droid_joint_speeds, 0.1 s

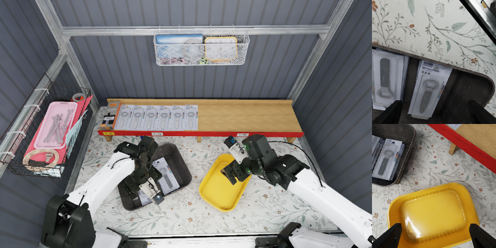R joints 34 66 56 -43 -3 -5, 255 -121 193, 47 39 -79, 63 -77 0, 87. L joints -23 81 62 -74 1 115, 199 210 118, -6 -2 -100, -66 75 3, 87. Camera -107 54 902, 62 -1 -78, -2 -100 -1

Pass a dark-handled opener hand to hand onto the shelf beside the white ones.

[0.00, 0.00, 0.00, 0.00, 0.00, 0.00, 0.06, -0.31, -0.18, -0.47, 0.49, -0.39, 0.17, 0.05]
